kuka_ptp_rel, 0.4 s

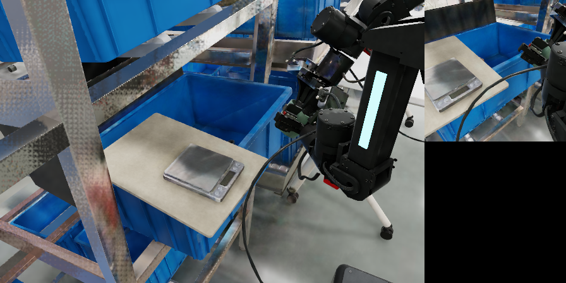R joints 27 101 59 -17 -14 61, 347 -19 188, 33 43 -84, 40 74 54, 35. L joints -26 126 30 87 28 33, 351 -14 181, 58 -81 -12, 74 46 49, 69. Camera 210 635 610, 38 -68 -62, -87 -49 0

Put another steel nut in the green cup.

R: PTP_REL {A1 -1.27, A2 -4.01, A3 -0.17, A4 -3.94, A5 -0.47, A6 -1.04}
R: GRIP(35.0)
L: PTP_REL {A1 0.00, A2 0.00, A3 0.00, A4 0.12, A5 0.00, A6 0.00}
L: GRIP(62.0)
